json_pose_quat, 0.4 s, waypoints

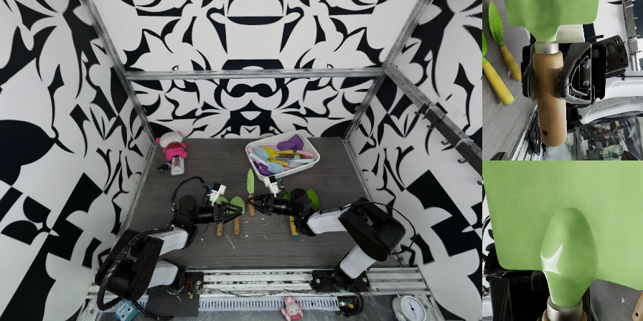R 248 26 170, 21 98 -4, 23 -9 -97, 22. L 206 72 174, 11 -99 -3, -26 -6 96, 74. Camera -120 64 884, 63 -1 -78, -1 -100 0
{"right": {"position": [0.248, 0.026, 0.170], "rotation": [0.674, -0.721, -0.013, -0.156], "gripper": 0.022}, "left": {"position": [0.206, 0.072, 0.174], "rotation": [0.684, 0.715, -0.057, 0.133], "gripper": 0.074}}

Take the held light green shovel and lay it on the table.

{"right": {"position": [0.249, 0.026, 0.177], "rotation": [0.679, -0.715, -0.020, -0.164], "gripper": 0.000}, "left": {"position": [0.208, 0.021, 0.163], "rotation": [0.678, 0.724, -0.059, 0.110]}}
